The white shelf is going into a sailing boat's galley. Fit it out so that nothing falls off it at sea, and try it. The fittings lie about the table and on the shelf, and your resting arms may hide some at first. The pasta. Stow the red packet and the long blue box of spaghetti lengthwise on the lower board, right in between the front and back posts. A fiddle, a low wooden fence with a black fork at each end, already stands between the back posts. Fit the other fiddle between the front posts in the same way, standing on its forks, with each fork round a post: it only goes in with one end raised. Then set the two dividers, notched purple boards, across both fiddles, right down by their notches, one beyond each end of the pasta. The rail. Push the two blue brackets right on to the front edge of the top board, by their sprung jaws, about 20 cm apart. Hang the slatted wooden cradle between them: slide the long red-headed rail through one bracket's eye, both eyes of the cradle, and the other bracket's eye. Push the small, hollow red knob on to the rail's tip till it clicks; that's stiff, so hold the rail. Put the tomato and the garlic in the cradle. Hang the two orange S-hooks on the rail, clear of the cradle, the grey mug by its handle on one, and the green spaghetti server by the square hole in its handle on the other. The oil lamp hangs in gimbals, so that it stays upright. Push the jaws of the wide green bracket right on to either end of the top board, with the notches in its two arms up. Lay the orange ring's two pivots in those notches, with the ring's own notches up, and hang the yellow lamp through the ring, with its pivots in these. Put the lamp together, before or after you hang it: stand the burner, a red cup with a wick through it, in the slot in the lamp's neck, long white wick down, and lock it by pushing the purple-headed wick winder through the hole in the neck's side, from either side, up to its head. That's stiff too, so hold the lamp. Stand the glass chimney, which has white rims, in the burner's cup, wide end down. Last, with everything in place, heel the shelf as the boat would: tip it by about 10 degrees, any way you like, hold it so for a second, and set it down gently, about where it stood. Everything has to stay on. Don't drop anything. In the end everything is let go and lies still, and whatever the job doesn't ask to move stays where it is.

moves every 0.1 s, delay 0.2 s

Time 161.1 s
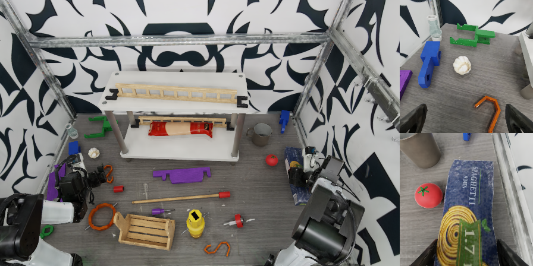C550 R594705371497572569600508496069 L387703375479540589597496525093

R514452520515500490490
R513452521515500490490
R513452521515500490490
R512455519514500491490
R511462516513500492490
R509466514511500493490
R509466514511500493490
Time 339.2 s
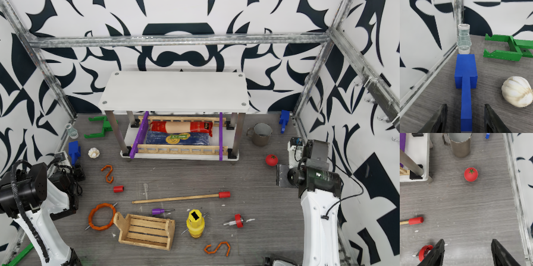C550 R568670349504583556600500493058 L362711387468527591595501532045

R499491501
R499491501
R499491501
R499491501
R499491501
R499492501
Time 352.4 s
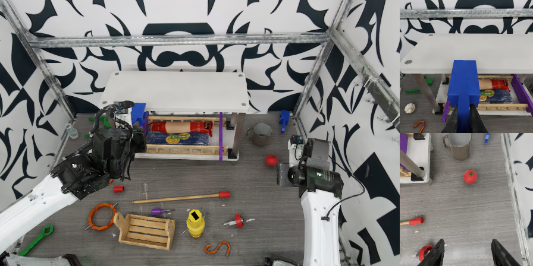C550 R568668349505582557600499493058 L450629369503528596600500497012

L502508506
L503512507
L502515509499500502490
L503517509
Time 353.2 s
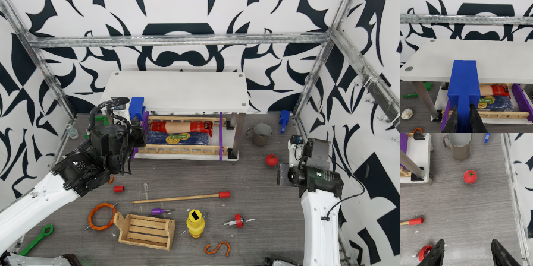C550 R568668349505582557600499493058 L449628372503525597600498498012

L502515502497500502490
L502515502497500502490
L502515502497500502490
L502515502497500502490
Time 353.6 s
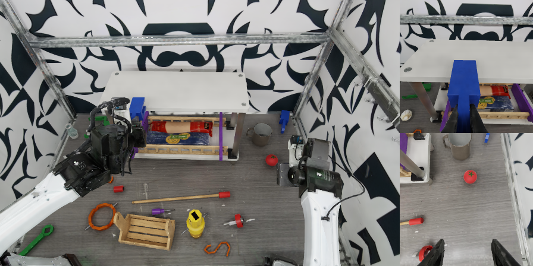C550 R568668349505582557600499493058 L450628372503525597600499497012

L502515502497500502490
L502515502497500502490
L502514502497500502490
L501511501
L500506500
L499503499
hold
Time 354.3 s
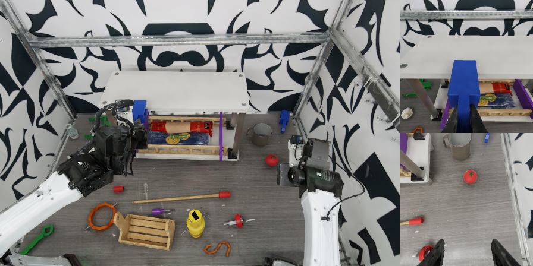C550 R568668349505582557600499493058 L450631373503527596600501497012

hold
hold
hold
hold
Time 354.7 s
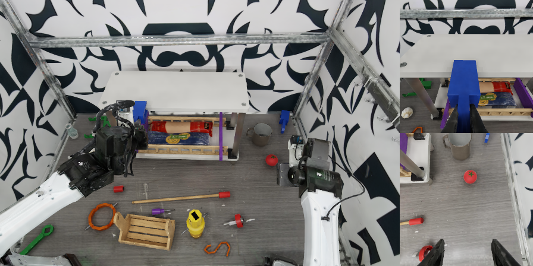C550 R568668349505582557600499493058 L450632373503527596600501497012

hold
L499497499
L498495498501500499490
L498501498
L498505499
L498505499
L499501499
L499499499503500498490
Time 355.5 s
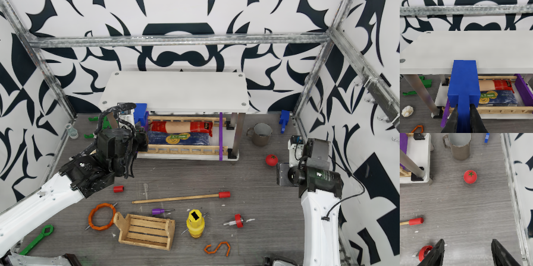C550 R568668349505582557600499493058 L450636373502529596600502497012

L499501499
L499503500
L500504500500500500490
L501506501
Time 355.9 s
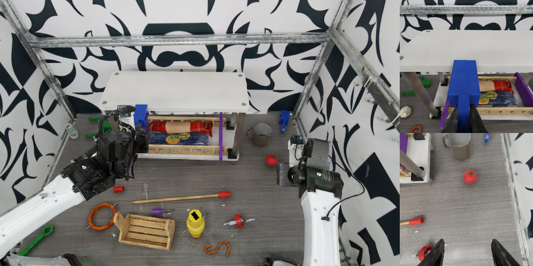C550 R568668349505582557600499493058 L450636373503526597600500497012

L500506501
L500505501
L500505501
L500505500
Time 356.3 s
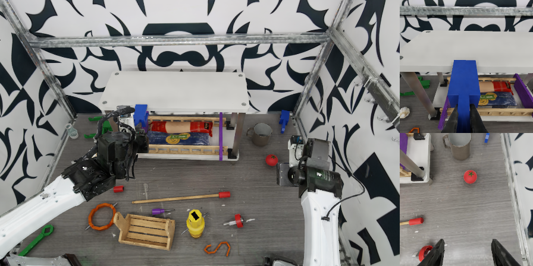C550 R568668349505582557600499493058 L450636373503525597600500497012

L500506501
L500505501
L500505501
L500505500
L500505500
L500505501
L500505500
L500505500
L500505500
L500506500
L500505500
L500505500
L500505500
L501502502
L502498504499500501490
L502497510
L502496515
L503496518
L504496519
L504495520
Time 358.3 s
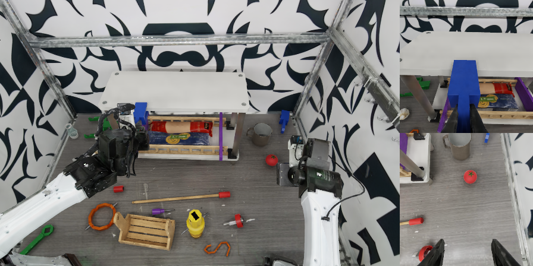C550 R568668349505582557600499493058 L450636377502526597600499498012

L504494521
L504494518
L504493516
L504492514
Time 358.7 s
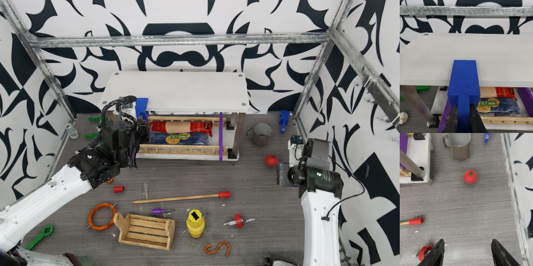C550 R568668349505582557600499493058 L450636382502527596600500498012

L504492515
L503492514
L502494508
L502497505
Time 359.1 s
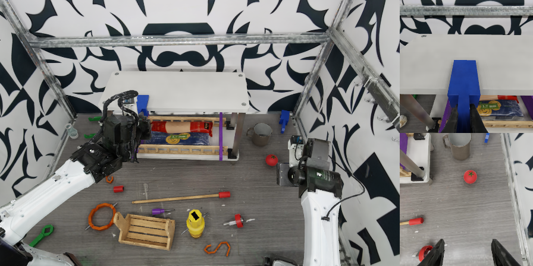C550 R568668349505582557600499493058 L450635385502528596600501498012

L502499504501501500490
L502500504
L502500504
L502500504
L502500504
L502500504
L502500504
L502500504
L502500504
L502500504
L502500504
L501500504
L501500504
L501500503
L501500503
L501500503
L501500503
L501500503501500500540
L501500503501500500540
L501500503501500500538
L502503501500500501511
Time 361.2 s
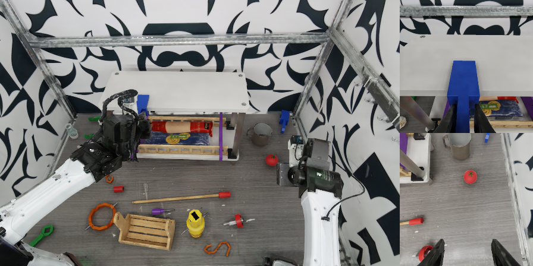C550 R568668349505582557600499493058 L450635385502527596600500498050

L502504500499500502506
L502505500
L502505500
L502505500
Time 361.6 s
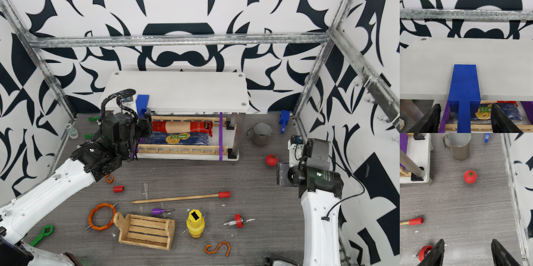C550 R568668349505582557600499493058 L450635386503526597600499497061

L502504499
L502504499
L501503499
L501503499
L501503499
L501503499
L501503499
L501503499
L501503499
L500502499
hold
L498501499
L498501499
